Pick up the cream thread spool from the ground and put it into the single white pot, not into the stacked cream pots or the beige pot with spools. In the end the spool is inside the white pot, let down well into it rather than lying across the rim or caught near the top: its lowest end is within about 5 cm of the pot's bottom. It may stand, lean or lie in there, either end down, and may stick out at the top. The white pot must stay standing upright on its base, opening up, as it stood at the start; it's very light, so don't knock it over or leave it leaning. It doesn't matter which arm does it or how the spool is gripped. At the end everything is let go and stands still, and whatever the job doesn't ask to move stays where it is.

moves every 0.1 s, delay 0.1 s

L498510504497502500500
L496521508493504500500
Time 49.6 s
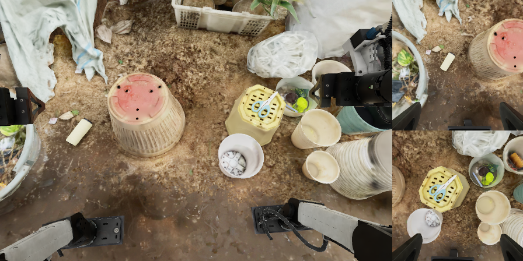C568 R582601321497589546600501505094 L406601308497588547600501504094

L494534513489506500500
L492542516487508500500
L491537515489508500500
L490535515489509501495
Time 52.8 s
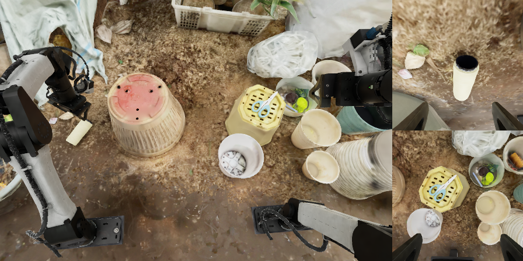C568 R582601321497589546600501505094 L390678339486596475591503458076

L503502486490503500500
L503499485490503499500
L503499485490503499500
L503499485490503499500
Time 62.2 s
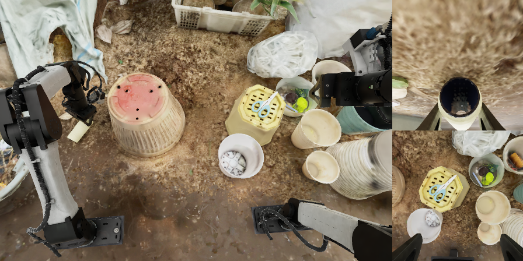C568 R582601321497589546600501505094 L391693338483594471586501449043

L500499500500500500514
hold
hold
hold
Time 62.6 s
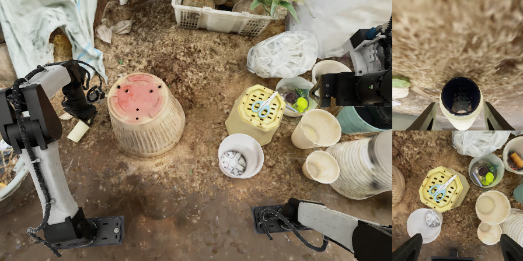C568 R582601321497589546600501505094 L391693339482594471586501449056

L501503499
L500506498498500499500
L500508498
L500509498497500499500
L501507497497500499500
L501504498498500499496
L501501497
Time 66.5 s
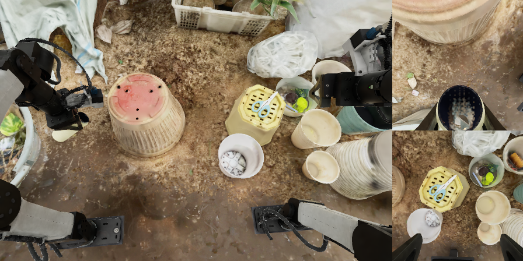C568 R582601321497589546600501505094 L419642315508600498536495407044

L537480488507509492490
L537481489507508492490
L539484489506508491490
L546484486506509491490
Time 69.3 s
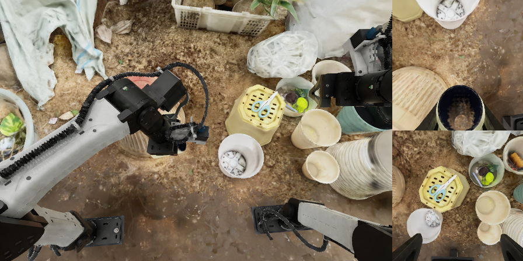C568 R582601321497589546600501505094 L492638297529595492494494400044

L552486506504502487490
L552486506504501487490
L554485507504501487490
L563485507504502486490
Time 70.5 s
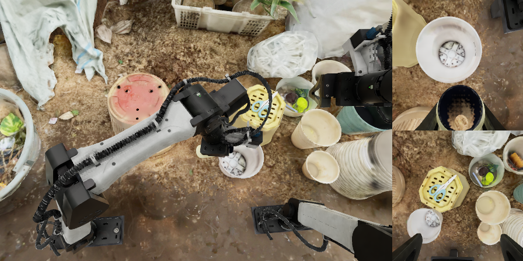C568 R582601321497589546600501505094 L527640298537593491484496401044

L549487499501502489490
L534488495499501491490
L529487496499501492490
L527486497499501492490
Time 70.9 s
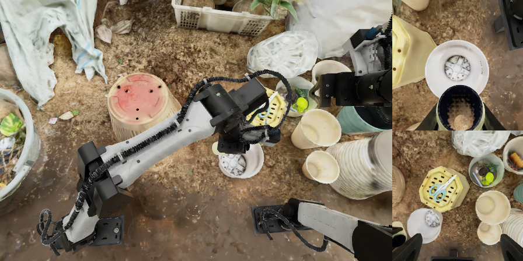C568 R582601321497589546600501505094 L536641298539592490482497402044

L529486498500501491490
L528488496500501491490
L525489495499501492490
L525488496499501492490
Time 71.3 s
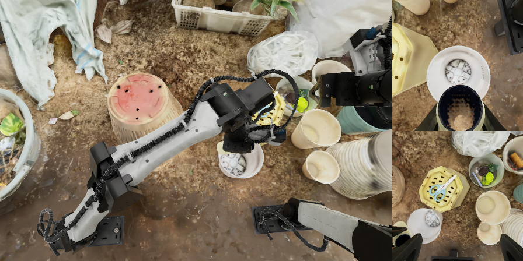C568 R582601321497589546600501505094 L540641299540591490481497402044

L525487497499501491490
L524487496499501492490
L522487495500501492490
L520487494500501492490
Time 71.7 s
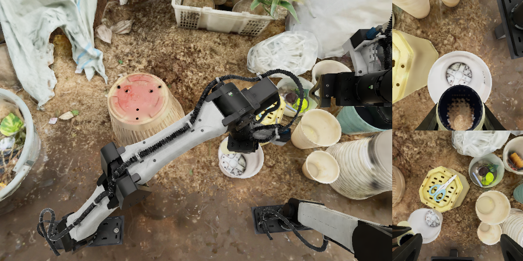C568 R582601321497589546600501505094 L543641299540591490480498402044

L516488494499501492490
L516487496500500492490
L516487497500500492490
L515487497500500492490
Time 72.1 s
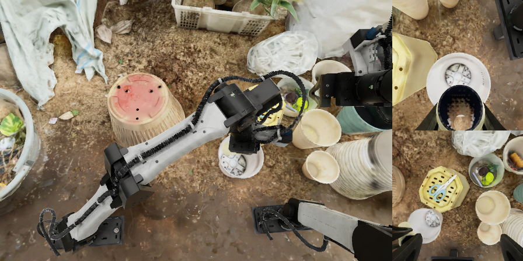C568 R582601321497589546600501505094 L543641298540591489480497402044

L515488498500500492490
L514488500501500493490
L511490502502500494490
L507492503502500496490
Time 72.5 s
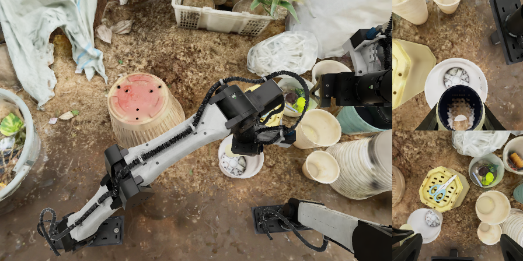C568 R582601321497589546600501505094 L547638298545588489480498402044

L503499502
hold
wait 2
L505510500
L510520499
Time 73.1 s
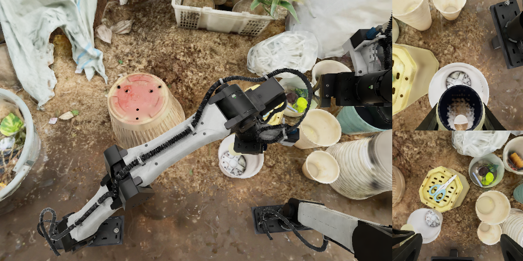C568 R582601321497589546600501505094 L548638298547588489480499402044

L510535499
L506550499
L502546500
L502533503
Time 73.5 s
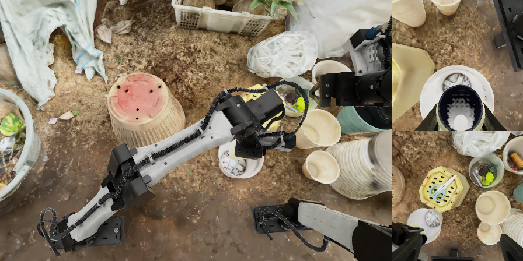C568 R582601321497589546600501505094 L549655296542589486480494402044

L506525505504499495490
L503525504503499496490
L502521504504499496490
L505515505504500494490
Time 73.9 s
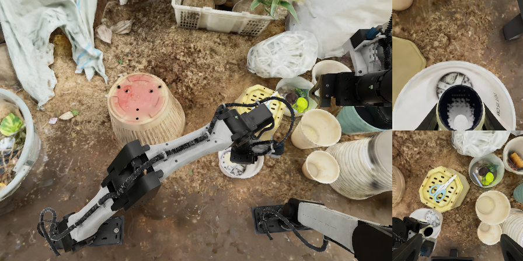C568 R582601321497589546600501505094 L549666296542590486480494402044

L503515504504500495490
L502513503503500496490
L501511503503500497490
L500509502502500498490
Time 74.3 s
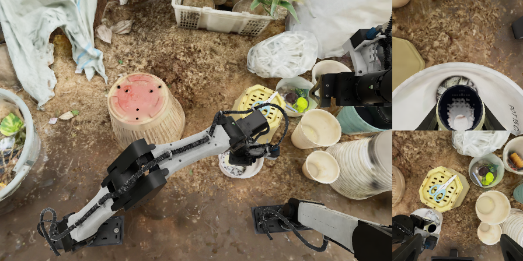C568 R582601321497589546600501505094 L550673297545588488480497402044

L498510501
L496512500
L495514499
L494515499
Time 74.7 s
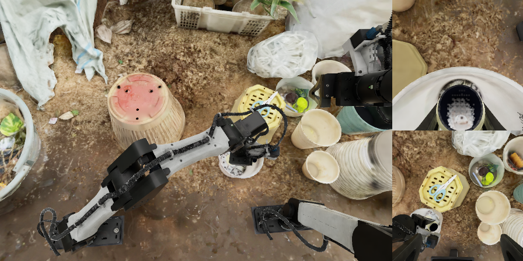C568 R582601321497589546600501505094 L551674298548587489480499402044

L494516499
L493518498
L492517498
L492516498499500503490
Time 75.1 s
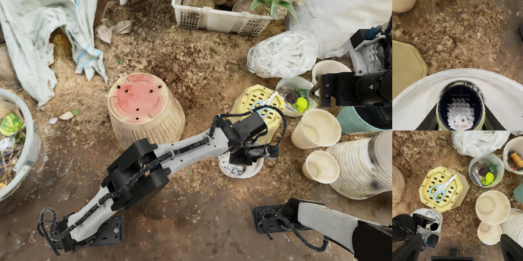C568 R582601321497589546600501505094 L552675298549587490480500402044

L492515498499500503490
L492514498499500503490
L491515497499500504490
L491514497499500504490
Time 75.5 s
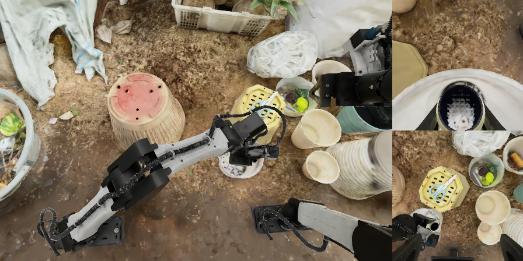C568 R582601321497589546600501505094 L552676298549587490480500402044

L492512498499500503490
L495509499
L498505500
L499501502
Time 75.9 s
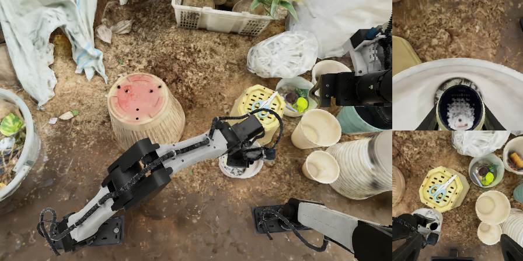C568 R582601321497589546600501505094 L550679297546588488480498402044

hold
hold
hold
L500498500501500501517
L500498499501499501517
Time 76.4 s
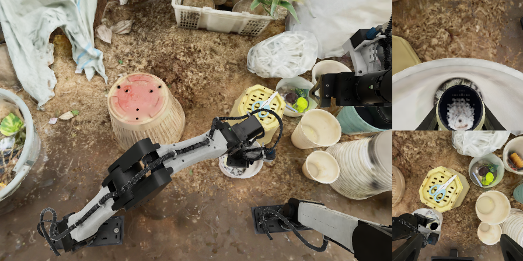C568 R582601321497589546600501505094 L550679297547588488480498402044

L500486500501499501515
L499474501
L496456501
L494437502
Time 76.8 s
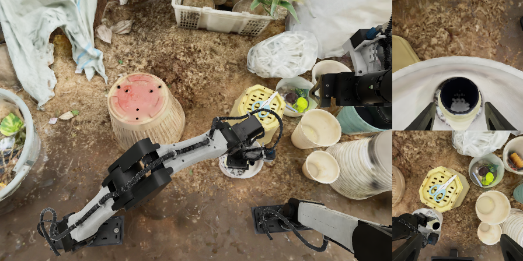C568 R582601321497589546600501505094 L550677297545588488480497402059

L489421503
L489430503
L485425502
L478432503
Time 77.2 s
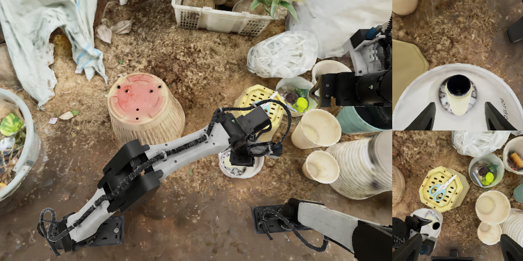C568 R582601321497589546600501505094 L549661297547588489480498402059

L473434504
L476446503
L482458501
L488469499
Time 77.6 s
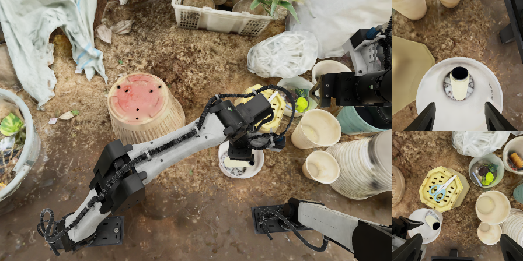C568 R582601321497589546600501505094 L545652298546588489481498402059

L491475498
L492475499
L494475500
L495476501502501498500
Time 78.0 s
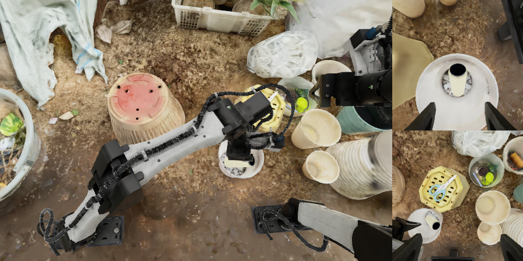C568 R582601321497589546600501505094 L544650297544589488480497402059

L497480501
L498488502
L498498500
L499505500
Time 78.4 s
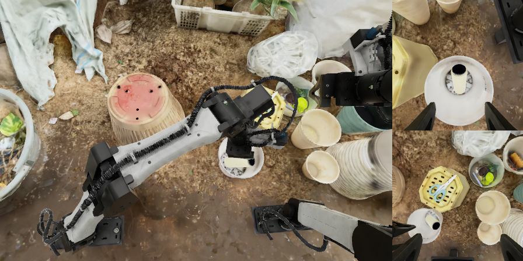C568 R582601321497589546600501505094 L543644298546588490480499402059

L500506500
L501505500
L501505500
L501505500
L501505500
L501505500
L501505500
L501504500
L501504500
L501504500
L500504500
L501504500
L501504500
L501504500
L501504500
L500504500
L500504500
L501503500
L500504500
L500503500
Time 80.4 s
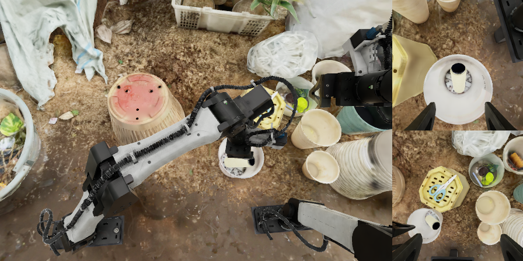C568 R582601321497589546600501505094 L543645298546588489480499402059

hold
hold
hold
hold
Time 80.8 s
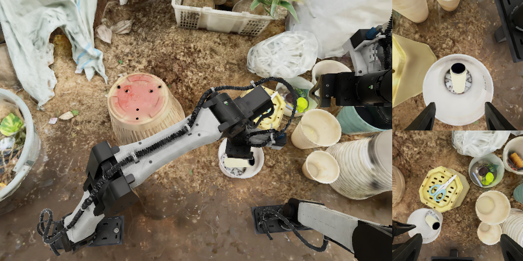C568 R582601321497589546600501505094 L543646298546588489480499402059

done
